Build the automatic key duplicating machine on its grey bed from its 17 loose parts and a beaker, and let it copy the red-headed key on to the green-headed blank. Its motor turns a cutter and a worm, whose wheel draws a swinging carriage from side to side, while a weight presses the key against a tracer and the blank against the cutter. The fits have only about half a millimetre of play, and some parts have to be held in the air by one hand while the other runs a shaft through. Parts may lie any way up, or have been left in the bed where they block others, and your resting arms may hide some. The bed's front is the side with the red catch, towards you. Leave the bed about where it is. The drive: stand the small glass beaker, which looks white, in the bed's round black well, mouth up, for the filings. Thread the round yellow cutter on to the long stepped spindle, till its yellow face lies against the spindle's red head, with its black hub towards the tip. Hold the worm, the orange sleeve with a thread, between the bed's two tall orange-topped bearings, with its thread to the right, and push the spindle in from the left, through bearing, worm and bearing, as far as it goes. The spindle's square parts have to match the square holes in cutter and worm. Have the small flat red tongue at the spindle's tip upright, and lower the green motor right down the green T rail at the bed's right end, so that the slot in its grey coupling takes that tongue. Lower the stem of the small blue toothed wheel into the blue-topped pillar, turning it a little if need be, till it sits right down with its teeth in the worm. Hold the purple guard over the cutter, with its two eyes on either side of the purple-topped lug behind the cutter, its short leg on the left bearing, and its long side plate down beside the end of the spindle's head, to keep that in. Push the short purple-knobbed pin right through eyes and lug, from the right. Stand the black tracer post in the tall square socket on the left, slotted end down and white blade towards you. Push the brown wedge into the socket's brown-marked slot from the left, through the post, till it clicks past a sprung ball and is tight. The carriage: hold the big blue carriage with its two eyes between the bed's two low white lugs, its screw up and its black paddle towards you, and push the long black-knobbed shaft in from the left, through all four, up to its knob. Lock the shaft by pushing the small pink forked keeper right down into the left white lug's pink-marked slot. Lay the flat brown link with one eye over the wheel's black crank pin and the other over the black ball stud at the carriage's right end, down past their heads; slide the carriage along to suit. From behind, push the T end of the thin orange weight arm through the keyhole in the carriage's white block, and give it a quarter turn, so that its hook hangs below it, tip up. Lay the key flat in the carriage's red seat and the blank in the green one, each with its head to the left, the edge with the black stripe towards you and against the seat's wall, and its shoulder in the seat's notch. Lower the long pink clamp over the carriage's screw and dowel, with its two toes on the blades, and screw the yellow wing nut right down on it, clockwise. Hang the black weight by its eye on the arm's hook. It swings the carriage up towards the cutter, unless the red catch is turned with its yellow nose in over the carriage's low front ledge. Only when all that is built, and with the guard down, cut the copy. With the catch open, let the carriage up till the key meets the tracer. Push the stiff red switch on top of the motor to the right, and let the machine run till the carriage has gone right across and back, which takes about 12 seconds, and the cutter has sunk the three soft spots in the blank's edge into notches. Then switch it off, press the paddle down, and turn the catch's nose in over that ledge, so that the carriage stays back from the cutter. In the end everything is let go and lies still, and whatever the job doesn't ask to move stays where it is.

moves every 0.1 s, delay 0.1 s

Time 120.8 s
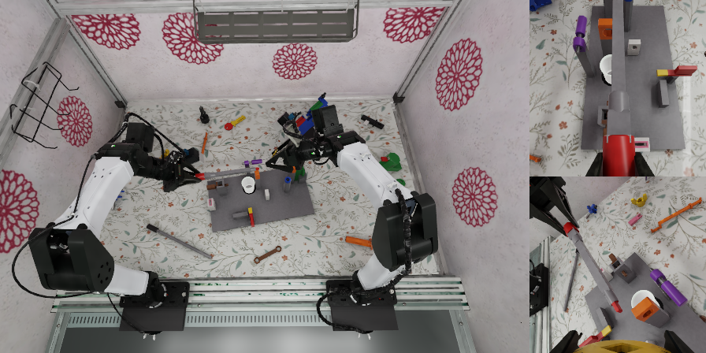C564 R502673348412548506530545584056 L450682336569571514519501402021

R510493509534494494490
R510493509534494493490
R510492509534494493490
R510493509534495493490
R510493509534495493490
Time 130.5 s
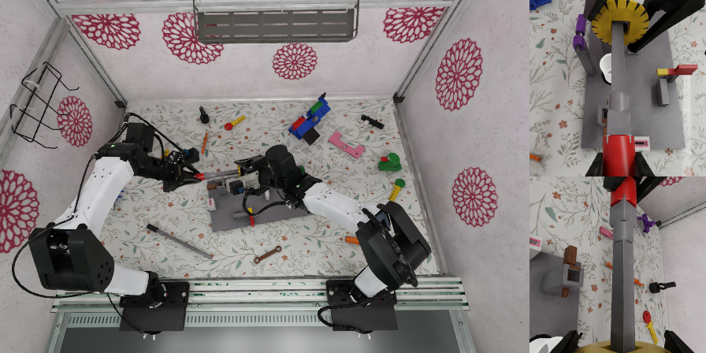C564 R475684342419545537491427568056 L450682336569571514519501402021

R483498500
R486498500
R488497501500502500490
R486497500
R488499499
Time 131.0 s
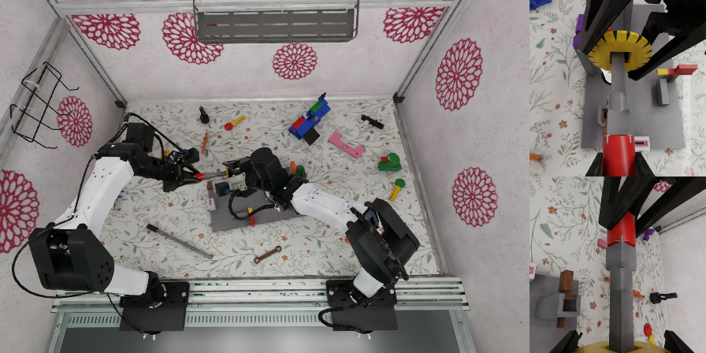C564 R467683341418544537492427568056 L450682336569571514520501402021

R492500499500501500490
R493500500
R494500500
R493500500
R493499499500500500490
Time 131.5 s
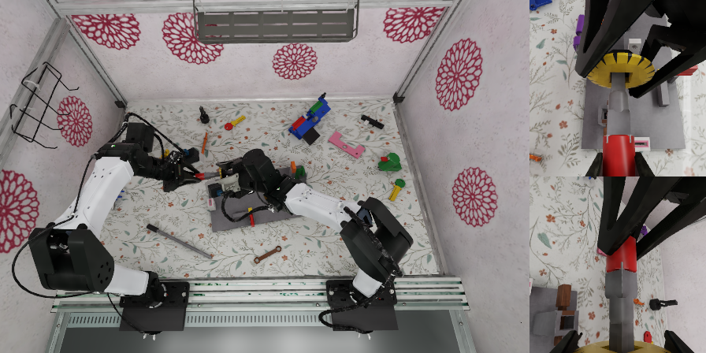C564 R463682340418544537492427568056 L450682336569571514520501402021

R494500500
R497500501
hold
hold
hold
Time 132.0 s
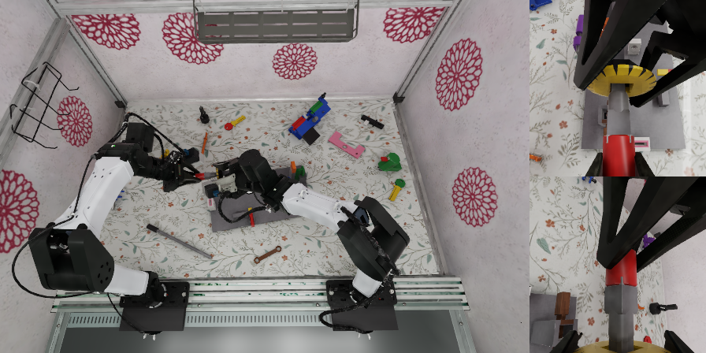C564 R461682340418544537492427568056 L450682336569571514520501402021

hold
R500502501499501499490
R499502501
R498502500
R498501499499501498490
R498501499
R497501499
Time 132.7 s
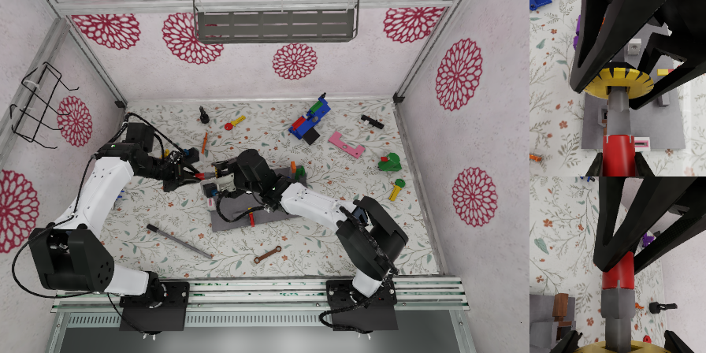C564 R460682340419544538492427568056 L450682336569571514520501402021

R496501499
R497500498
R498500498
hold
hold
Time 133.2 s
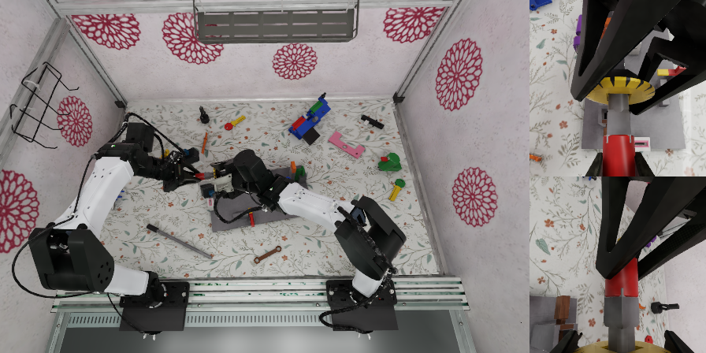C564 R459683340419546538491428568056 L450682336569571514520501402021

hold
R493498498
R488498498
R484498497
R487498497
R491498498
R490498498
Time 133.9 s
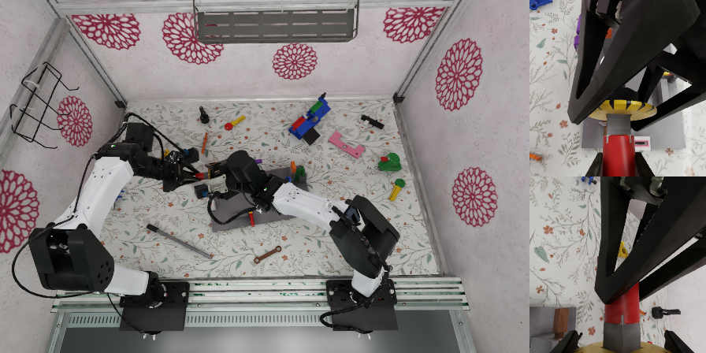C564 R455682339420546538491428569056 L449682337569571514520501402021

R489498497
R487497496501499502490
R486496494502498502490 L502500499
R486495494502498502490 L503499499
R487494494502497503490 L504498499
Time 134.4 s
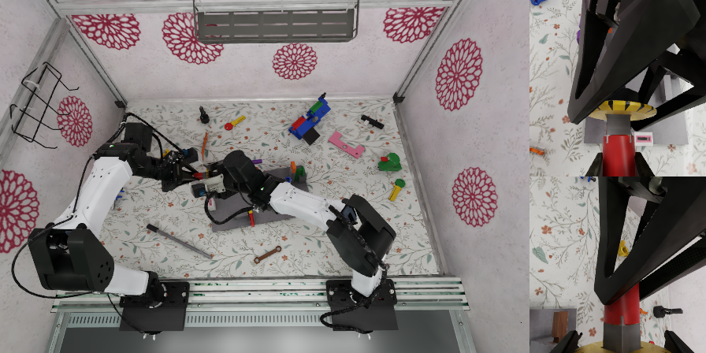C564 R453683340421547539492429570056 L448682337567572515521502402021

R488493493502497503490 L504498498
R489493493502497503490 L505498498499501497490
R489493493502497503490 L505498498
R489493492502496503490 L505498498
R489493493502496503490 L504498498
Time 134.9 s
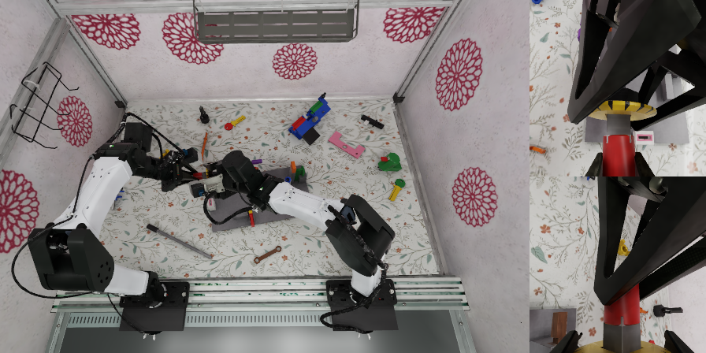C564 R453683340421548540492429570056 L448682337567573516521502402021

R489493493502496503490 L504498498
R489493493502496503490 L504498498
R489493493502496503490 L505498498
R490493493502496503490 L505498498
R490493493502496503490 L505498498
R490493493502496503490 L505498498
R490493492502496503490 L505498498
R491494494501496504490 L505498498
R491493496500495505490 L505498498
R492495497500495505490 L505498498
R493496498500494506490 L505498498
R494496499499495506490 L505498498499501497490
R496496500499495505490 L505497498500501497490
R495493499502496506490 L506497498500502497490
R495491498506496506490 L506497498500502497490
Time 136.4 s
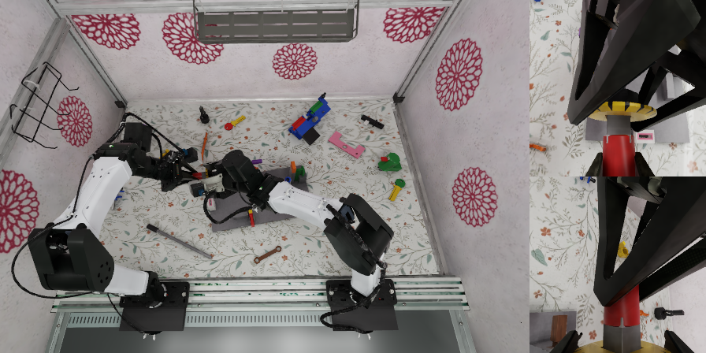C564 R452683340420547538492429570056 L448683337567573516522502402021

R497494498507498505490 L504497498500502497490
R502499501508499503490
R503502501504499502490
R504505501500499500490
R505505501 L500500498
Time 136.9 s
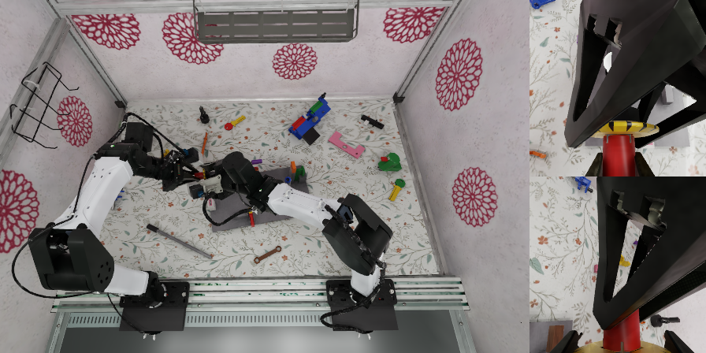C564 R451682339418543538493427568056 L449682337568572516520502402021

R504504502498498500490
R504503502497498500490
R503502501499498500490
R502500501502499501490
R502500502
R503500502
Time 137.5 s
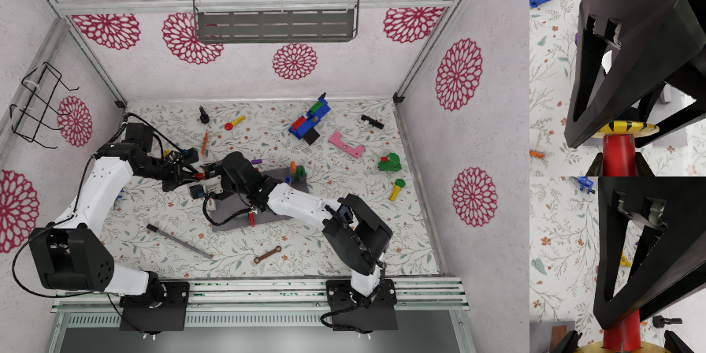C564 R451683339418543537493428569056 L449682337568572515520501402021

R503500502
R503500502
R503500502
R503500502
R503501502
R503500502
R503500502
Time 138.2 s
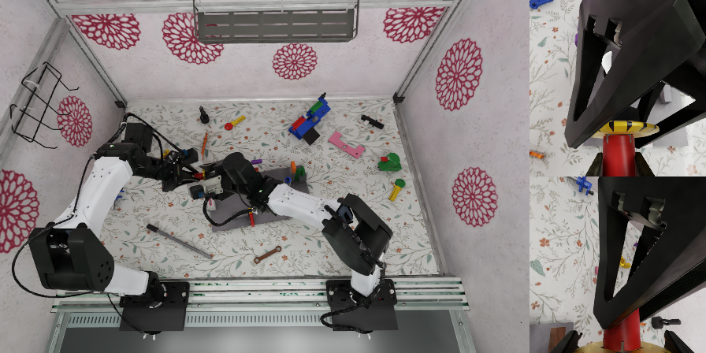C564 R451683339417542537493427568056 L449682337568571515519502402021

R502500500
R501501499
hold
hold
hold
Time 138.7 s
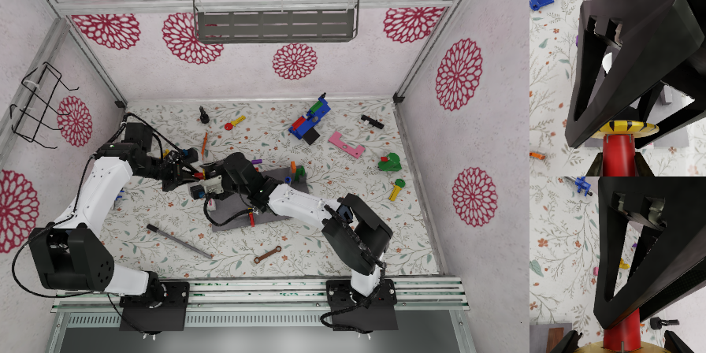C564 R451682339417541537494427568056 L449682337569571515519502402021

R501501500
R500501501500500500490
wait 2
R500501500500500500518
R500501501500501500518
R500501501499501500516
R501504501497502499500 L494505505504500506490
